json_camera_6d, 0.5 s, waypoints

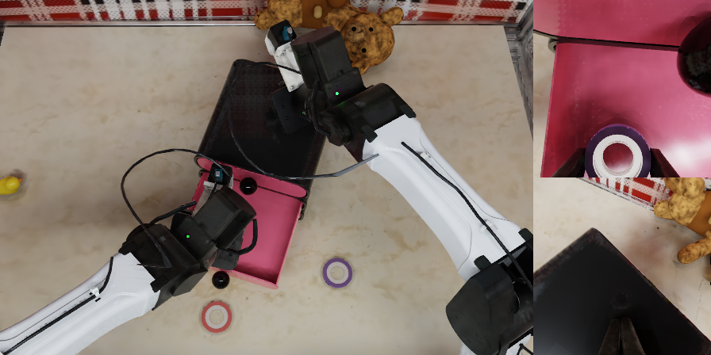R 31 -136 796, -35 -27 90, 86 -47 20, 0. L -83 85 805, 9 -11 99, 97 23 -6, 51. Camera 885, 1 -37 -93
{"right": {"position": [0.031, -0.136, 0.796], "rotation": [-0.366, -0.843, -0.393, 0.862, -0.467, 0.198], "gripper": 0.000}, "left": {"position": [-0.083, 0.085, 0.805], "rotation": [0.222, -0.967, -0.122, 0.971, 0.231, -0.059], "gripper": 0.051}}

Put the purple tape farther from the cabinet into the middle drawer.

{"right": {"position": [0.033, -0.128, 0.809], "rotation": [-0.378, -0.856, -0.352, 0.866, -0.462, 0.193], "gripper": 0.000}, "left": {"position": [-0.081, 0.083, 0.815], "rotation": [0.211, -0.969, -0.132, 0.972, 0.222, -0.072], "gripper": 0.041}}
